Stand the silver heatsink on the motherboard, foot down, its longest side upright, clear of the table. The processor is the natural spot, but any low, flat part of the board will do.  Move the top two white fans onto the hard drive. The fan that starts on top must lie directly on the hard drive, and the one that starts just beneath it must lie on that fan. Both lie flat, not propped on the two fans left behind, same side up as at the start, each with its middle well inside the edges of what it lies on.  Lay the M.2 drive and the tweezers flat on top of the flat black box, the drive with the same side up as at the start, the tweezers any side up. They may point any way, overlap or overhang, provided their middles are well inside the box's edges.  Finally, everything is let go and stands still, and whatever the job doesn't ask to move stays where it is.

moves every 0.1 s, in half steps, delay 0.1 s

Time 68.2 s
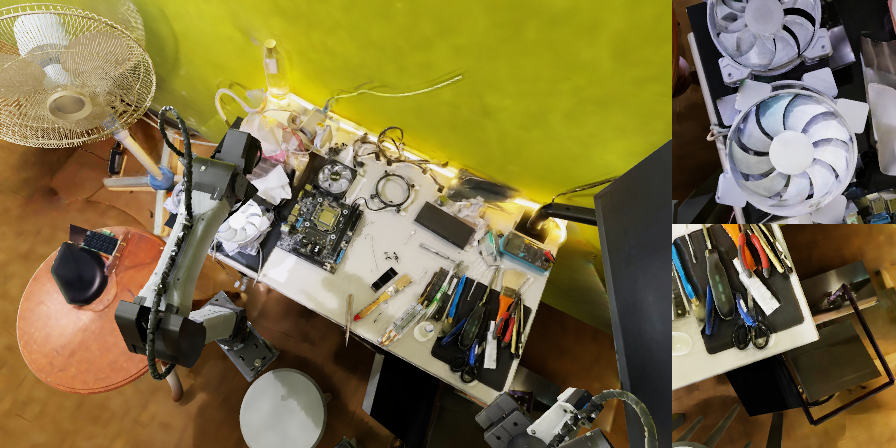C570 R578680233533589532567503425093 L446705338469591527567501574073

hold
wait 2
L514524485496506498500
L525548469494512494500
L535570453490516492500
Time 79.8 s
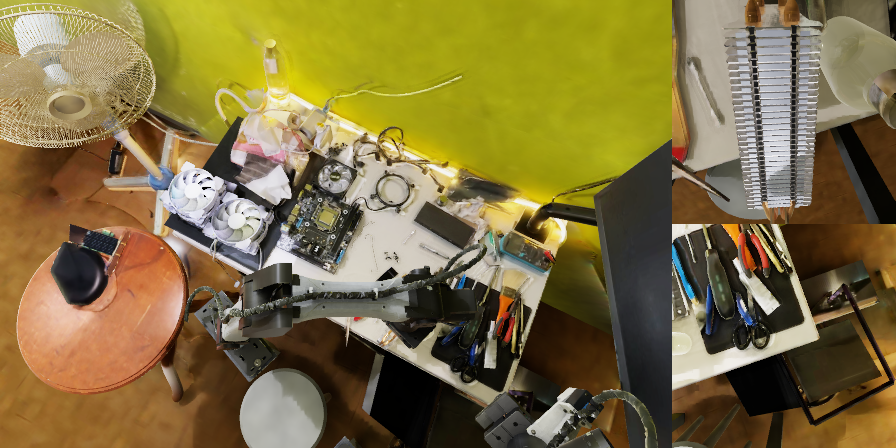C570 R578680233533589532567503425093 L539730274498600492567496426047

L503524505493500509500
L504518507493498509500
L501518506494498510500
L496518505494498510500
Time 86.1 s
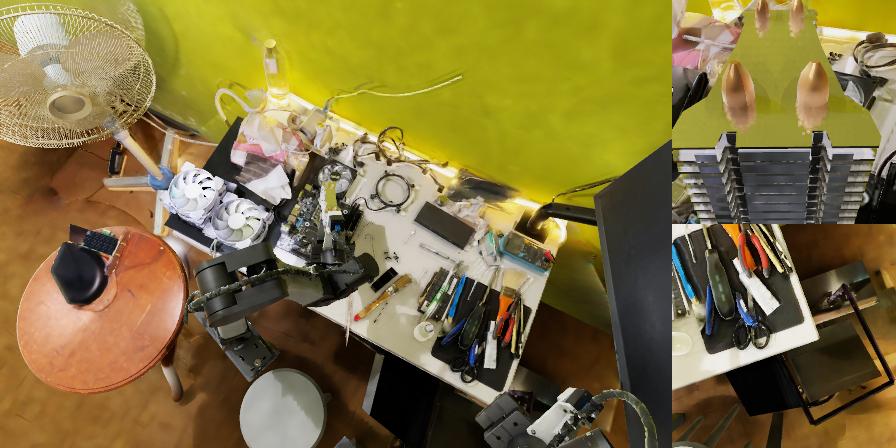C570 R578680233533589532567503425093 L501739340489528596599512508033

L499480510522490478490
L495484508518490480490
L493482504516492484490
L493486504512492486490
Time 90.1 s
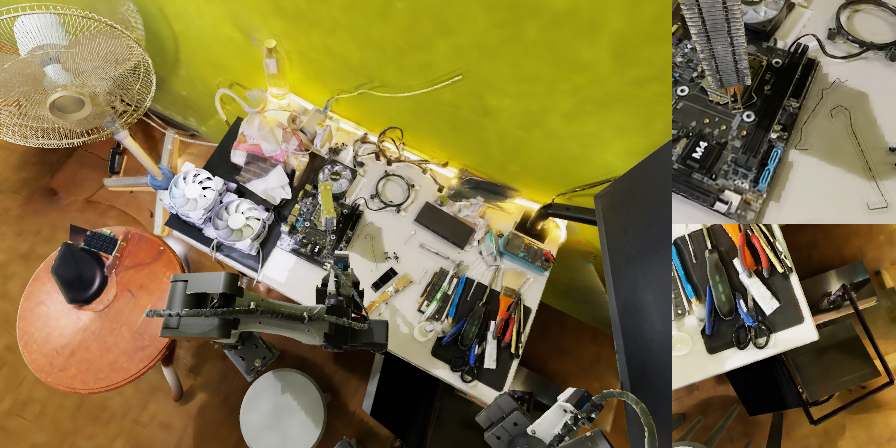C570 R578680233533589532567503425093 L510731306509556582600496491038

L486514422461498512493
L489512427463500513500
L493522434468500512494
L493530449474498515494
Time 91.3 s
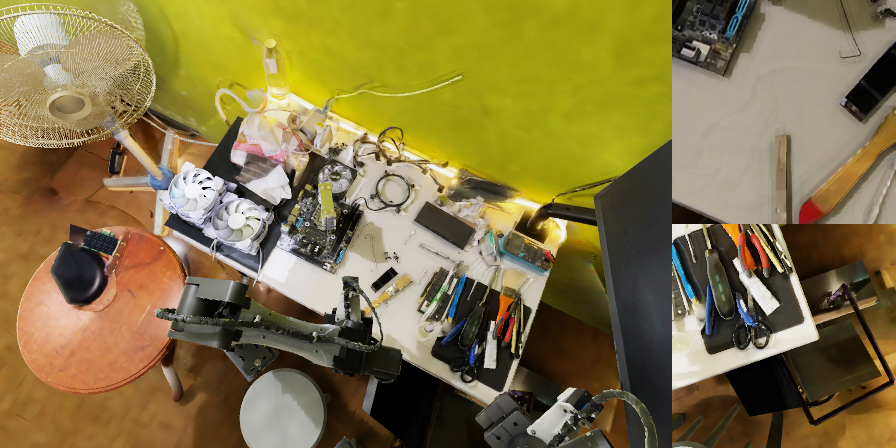C570 R578680233533589532567503425093 L513737286508581558599497490027

L499510482494500506500
L496508489497498507500
L495506491499498505500
L494504494
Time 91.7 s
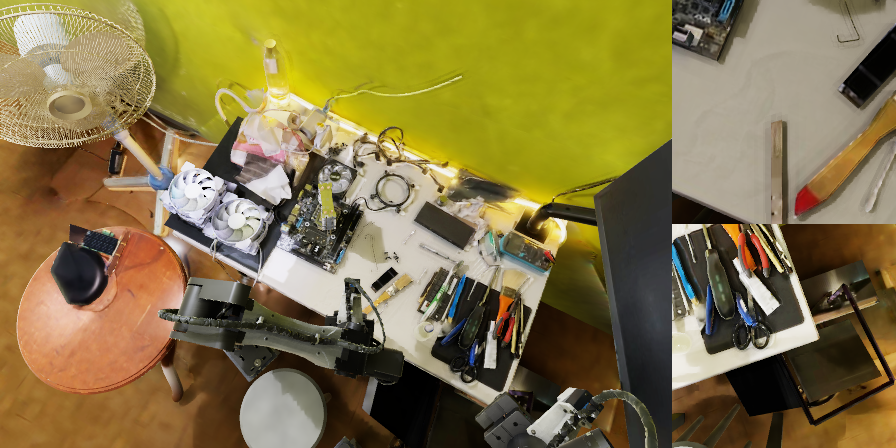C570 R578680233533589532567503425093 L514738284508582556599497490027

L494504494
L494502494
L492502495
L492502498
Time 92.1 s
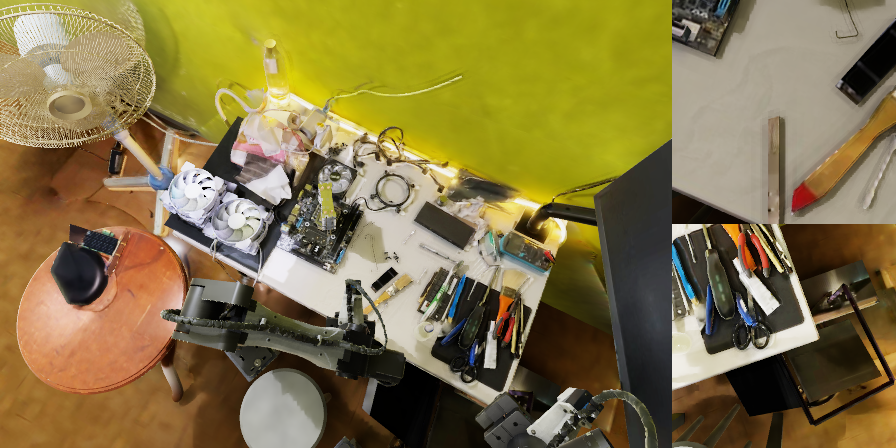C570 R578680233533589532567503425093 L514738283507583556600498490027

L491500501
L494500501
hold
hold
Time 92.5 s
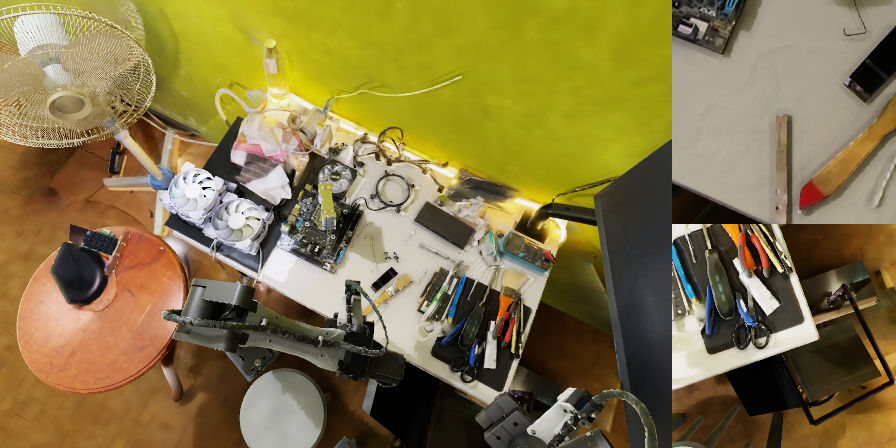C570 R578680233533589532567503425093 L513738283505583556600500491027

hold
hold
L504510514497502488500
L506522529496502477500
L505532536495502468500
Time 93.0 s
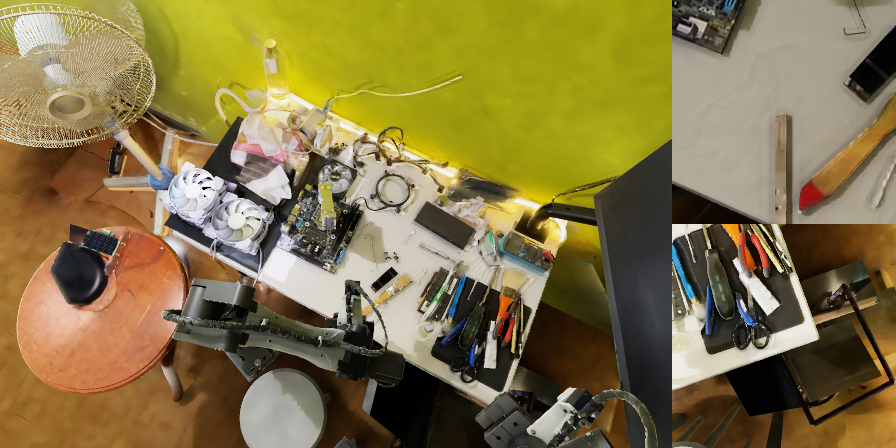C570 R578680233533589532567503425093 L513739284507583556600499491027

L512530539495502461500
L523534526497504476500
L525538515500504493500
L526534508502504503500
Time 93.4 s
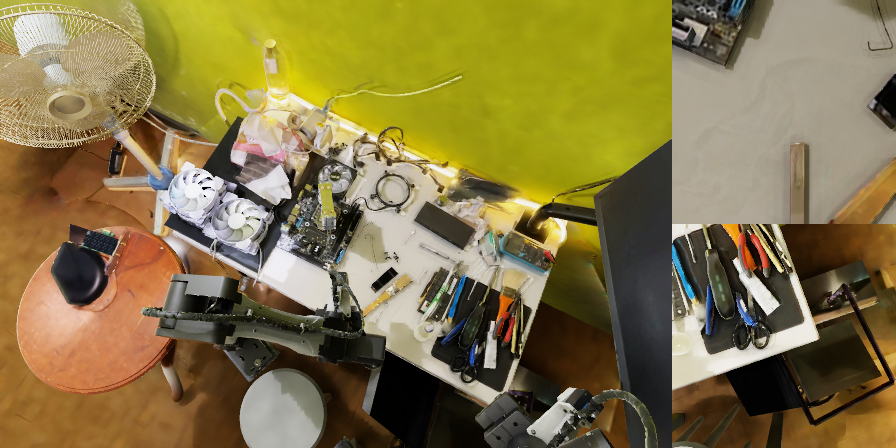C570 R578680233533589532567503425093 L511745289514583554599489491027

L515536505502504508500
L513526506501502506500
L515520505502502503500
L515518505502500503500
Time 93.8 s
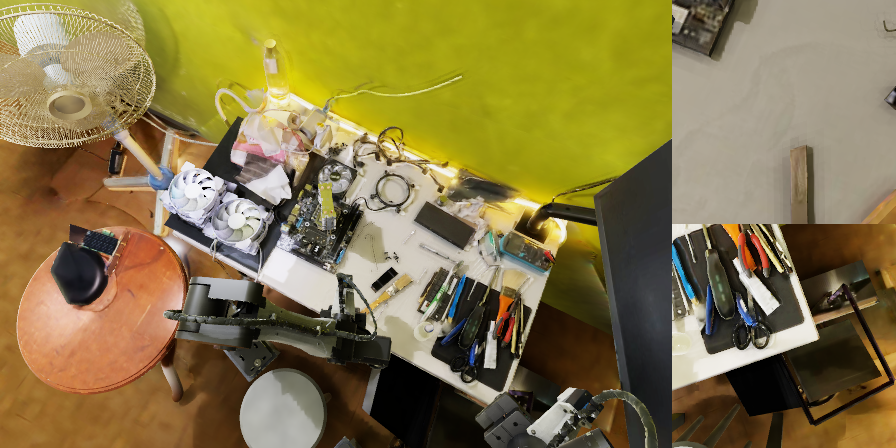C570 R578680233533589532567503425093 L511751289509583555599495490027

L512512504
L510510506501500502500
L510510506501500502500
L508514505502500503500
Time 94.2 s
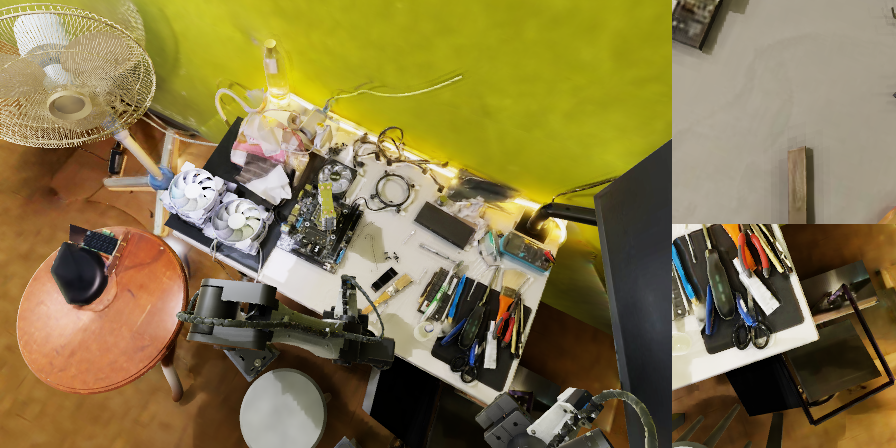C570 R578680233533589532567503425093 L512754289506583555599499490027

L506514506
L506508506
L503508505
L503508505
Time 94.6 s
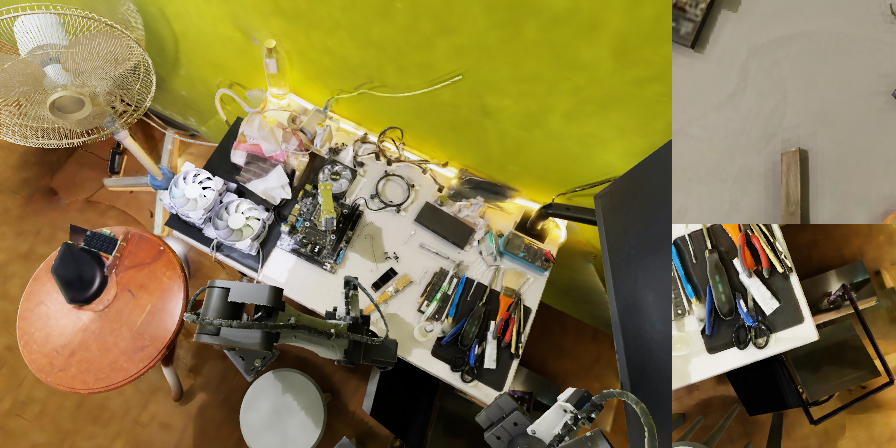C570 R578680233533589532567503425093 L513755289505583556599500490027

L503508505
L503508505
L502508503
L502508503
L501508502
L498508501
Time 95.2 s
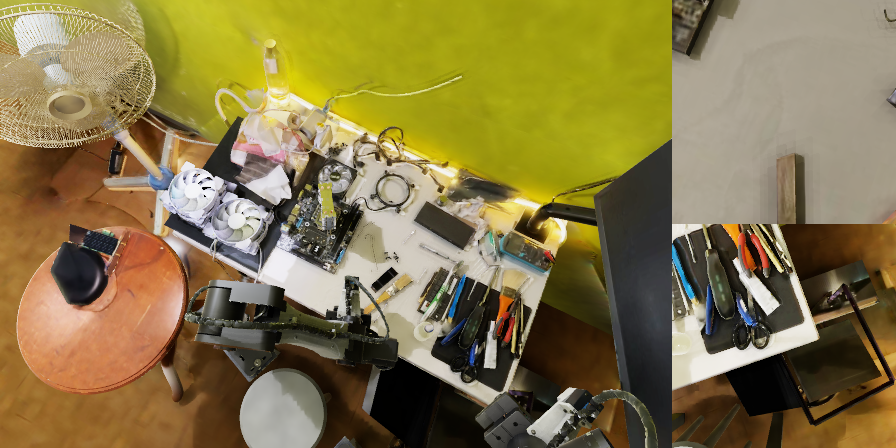C570 R578680233533589532567503425093 L513755290506582557599500489027

L496508498
L496508498
L493508497
L495508496
L497506499
L500502500498500501500
L500502500498500501495
L499502498498500501495
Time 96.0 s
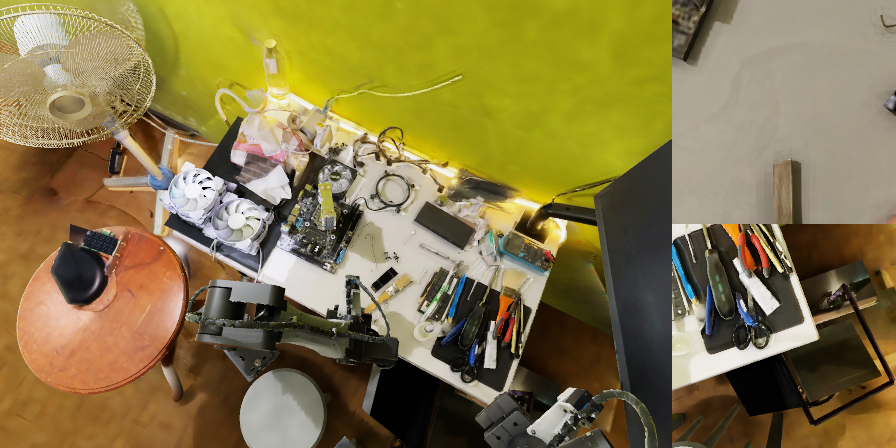C570 R578680233533589532567503425093 L513755290506582557599500489026

L500502496497500499492
L500502496497500499492
L500502496497500499492
L501502495497500499493
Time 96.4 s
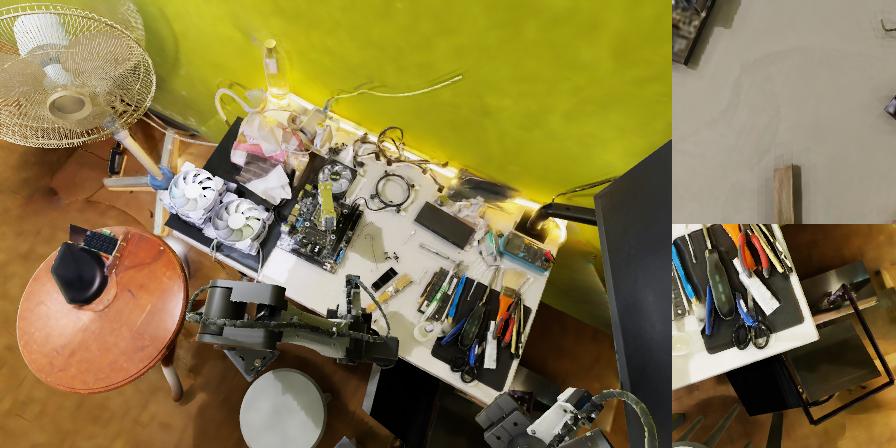C570 R578680233533589532567503425093 L513755291506581558599501489016

L501502495497500499494
L501502495497500499495
L501502495497500499495
L501502495497500499495
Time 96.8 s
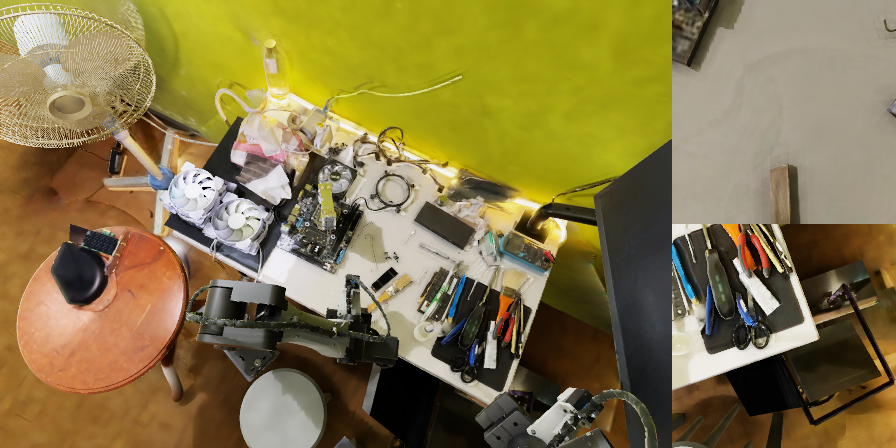C570 R578680233533589532567503425093 L513755291505581558599501489007

L501502495497500499495
L501502495497500499495
L501502495497500499506
L507480496497500490500
L511460496495500480500
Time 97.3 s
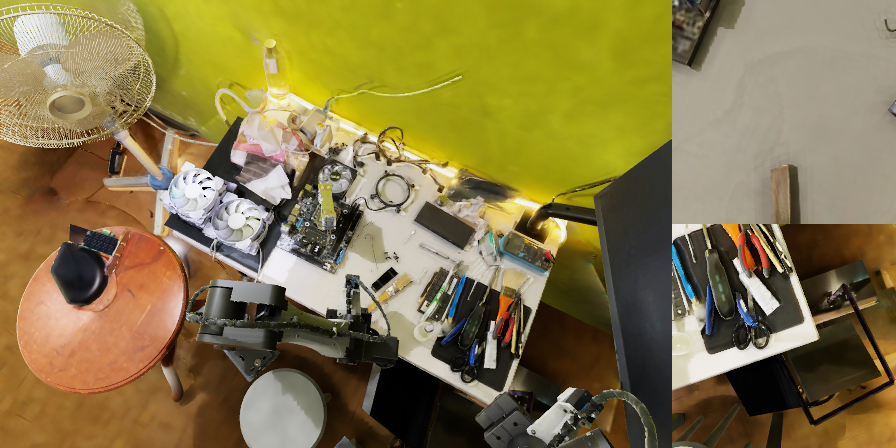C570 R578680233533589532567503425093 L513755291505581558599501489007

L516442495494500471500
L515424498497500467500
L508438505503500477500
L499460510507500489500
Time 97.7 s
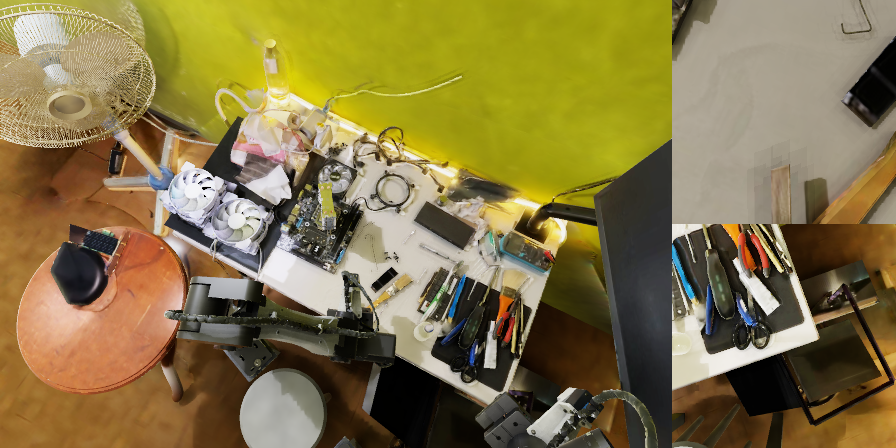C570 R578680233533589532567503425093 L517749288517584552599487489007

L491480512508498498500
L489484513509498499500
L489484513509498499500
L491482512509498499500
L491484512509498499500
L491484512509498499500
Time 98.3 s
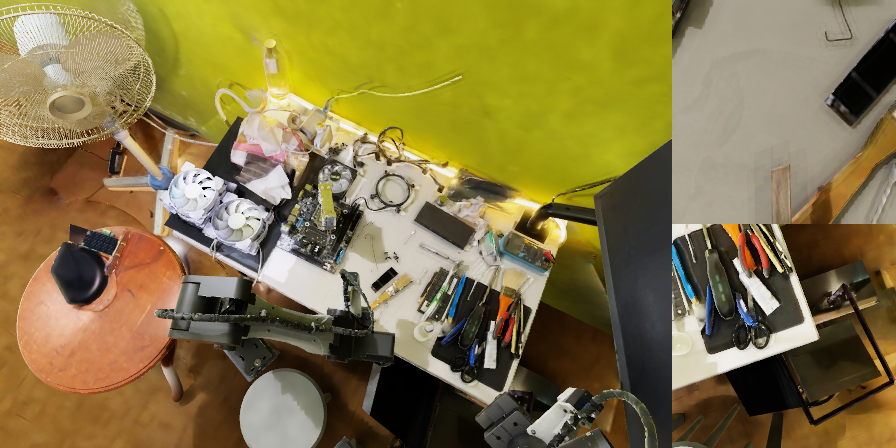C570 R578680233533589532567503425093 L517747288519583552598485490007

L493486511508498498500
L495492508
L498496504
hold
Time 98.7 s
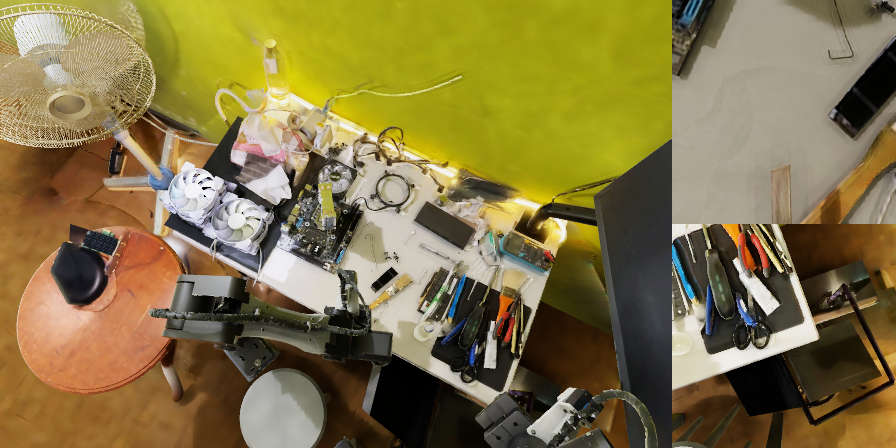C570 R578680233533589532567503425093 L516745290519582555598484490007

hold
hold
hold
L522474529
L543448560500502500500
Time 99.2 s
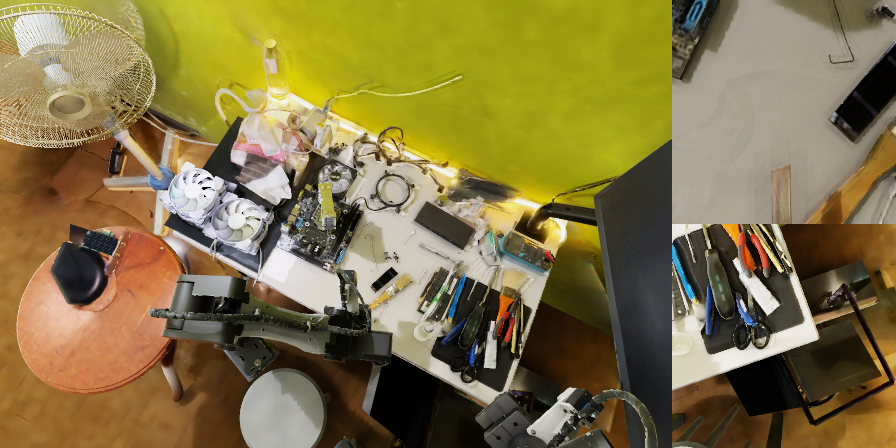C570 R578680233533589532567503425093 L516745290519581555598484490007

L559444565500520500500
L567454551501540502500
L566478533500558504500
L575486528500566504500
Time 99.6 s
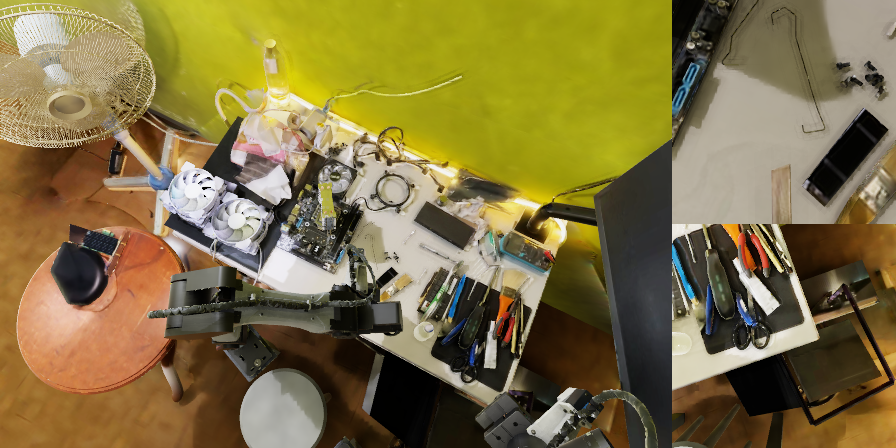C570 R578680233533589532567503425093 L521738301519580556598486486007

L585486533500568500500
L589486533502570499500
L596486531502572496500
L602488530502574496500
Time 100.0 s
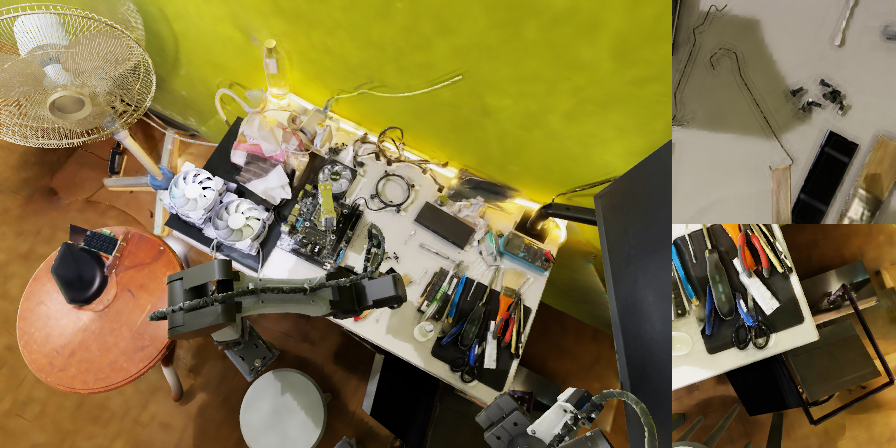C570 R578680233533589532567503425093 L527738308530581550591491460007

L607486532502574496500
L610482532503574493500
L608480533502574492500
L606480533504574491500
